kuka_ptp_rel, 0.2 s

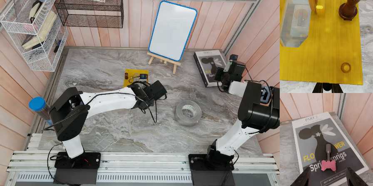R joints -17 100 52 18 -1 0, 464 -437 120, 82 -23 -52, -27 -96 -1, 52. L joints -58 100 72 -40 -31 -53, 284 17 122, 61 1 -79, 2 -100 1, 13. Camera -151 41 839, 54 -2 -84, 1 -100 2

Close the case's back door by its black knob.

R: GRIP(52.4)
L: PTP_REL {A1 -0.09, A2 -0.06, A3 -0.07, A4 0.10, A5 -0.24, A6 -0.08}
L: GRIP(6.5)
